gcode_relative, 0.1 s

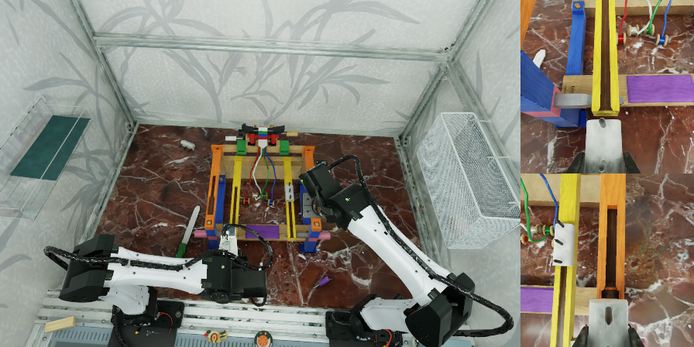R 274 -158 216, 52 4 -85, 7 -100 -1, 26. L 156 75 134, 76 4 -65, 4 -100 -1, 26. Camera -155 -23 967, 57 3 -82, 6 -100 0

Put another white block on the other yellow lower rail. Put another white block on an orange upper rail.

T1 G91 G1 X-0.1 Y0.0 Z-1.5 A0.0 B0.0 C0.0 S23.4
T2 G91 G1 X1.6 Y-0.2 Z0.1 A0.0 B0.0 C0.0 S23.9
